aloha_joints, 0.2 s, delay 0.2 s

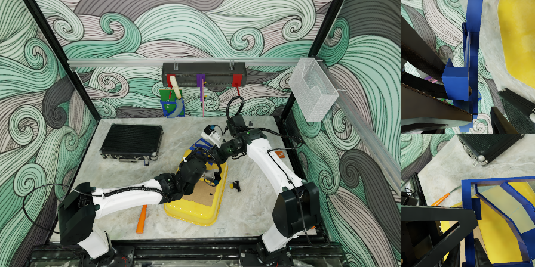R joints 17 92 83 -55 -44 -22, 314 -80 229, 8 75 -65, 78 -46 -43, 14. L joints -61 96 68 1 -45 91, 327 -45 228, 92 -22 -33, -22 43 -88, 49. Camera -126 -55 908, 64 0 -77, -1 -100 0
[-1.072, 1.674, 1.182, 0.024, -0.791, 1.590, 0.54, 0.304, 1.608, 1.444, -0.968, -0.771, -0.379, 0.15]

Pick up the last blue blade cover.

[-1.081, 1.639, 1.165, 0.020, -0.786, 1.587, 0.55, 0.287, 1.615, 1.442, -0.937, -0.724, -0.381, 0.00]
